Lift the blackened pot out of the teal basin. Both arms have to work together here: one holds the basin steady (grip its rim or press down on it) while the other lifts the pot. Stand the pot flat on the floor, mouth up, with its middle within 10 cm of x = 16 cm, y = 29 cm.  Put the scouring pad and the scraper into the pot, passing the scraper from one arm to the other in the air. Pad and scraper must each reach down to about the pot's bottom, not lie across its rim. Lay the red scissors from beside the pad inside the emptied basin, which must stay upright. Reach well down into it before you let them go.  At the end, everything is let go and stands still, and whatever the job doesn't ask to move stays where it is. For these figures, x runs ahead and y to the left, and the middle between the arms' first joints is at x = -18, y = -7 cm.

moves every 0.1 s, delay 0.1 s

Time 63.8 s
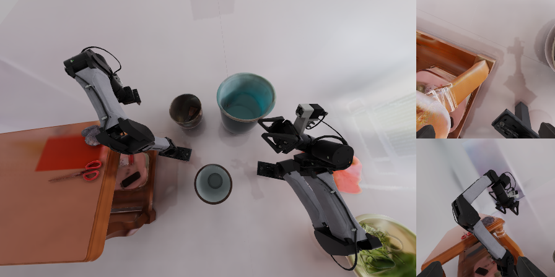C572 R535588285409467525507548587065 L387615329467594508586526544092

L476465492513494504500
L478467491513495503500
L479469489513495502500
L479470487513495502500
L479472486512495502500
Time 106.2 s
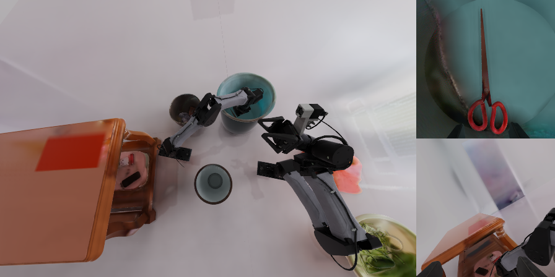C572 R535588285409467525507548587065 L538692358496598521593496536040

L489429494501498497500
L487431493501498498500
L486432492
L485432492501498498500
L482432491500498498500
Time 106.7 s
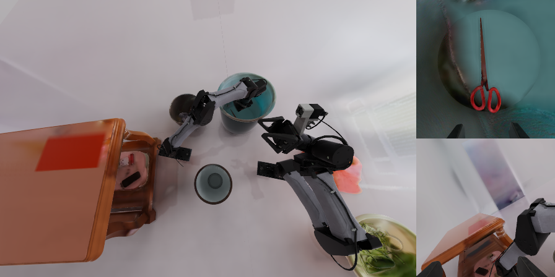C572 R535588285409467525507548587065 L537675358498597523593493536040

L480432491500498498500
L480432491501498497500
L478433490501498497500
L478434490501498496500
L480434491502498495500
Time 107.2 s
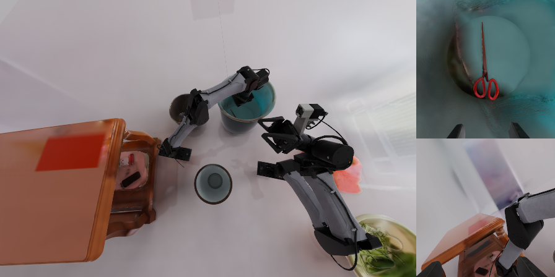C572 R535588285409467525507548587065 L534658356501597524593490536040

L484439493502499494500
L487443495503499493500
L487456495502499494500
L487467495501499497500
L487474495
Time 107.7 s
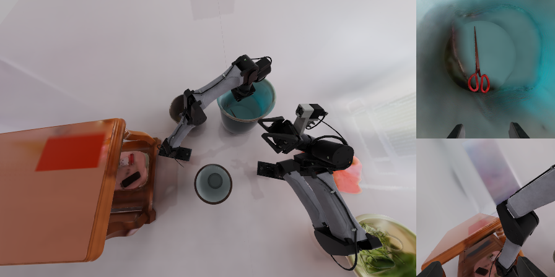C572 R535588285409467525507548587065 L533645356507596528592483536040

L488480495
L488482496
L489482496
L490483497
L492487498
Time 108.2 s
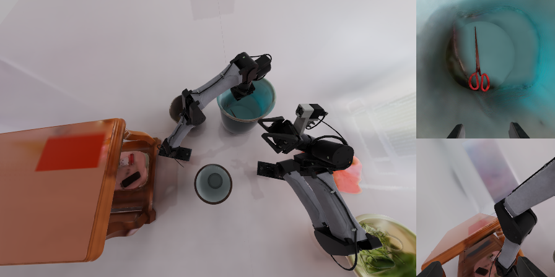C572 R535588285409467525507548587065 L532641355508596528592482536040

L494495499
L498501499
L500504499
L501504499
L501504499
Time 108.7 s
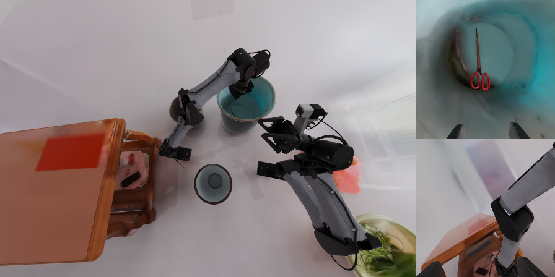C572 R535588285409467525507548587065 L530639355508596528591482536040

L502503499
L502501500
L503500501
L503500500
L503500500
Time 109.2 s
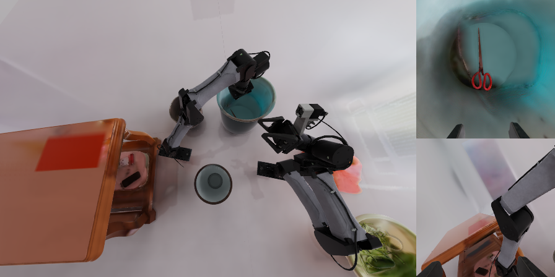C572 R535588285409467525507548587065 L529640354507596528592483536040

L503500501
L503500500
L503500500
L502500501
L502500500
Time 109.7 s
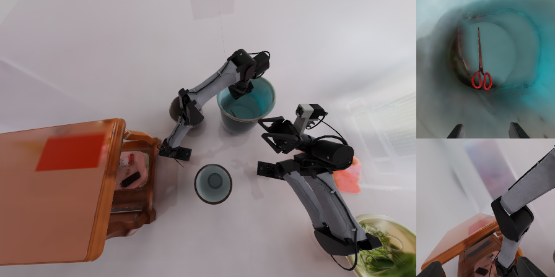C572 R535588285409467525507548587065 L529640354507596527592483536040

hold
hold
hold
hold
hold
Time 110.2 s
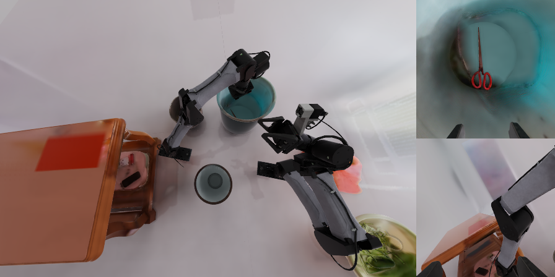C572 R535588285409467525507548587065 L530640354507596527592483536040

done
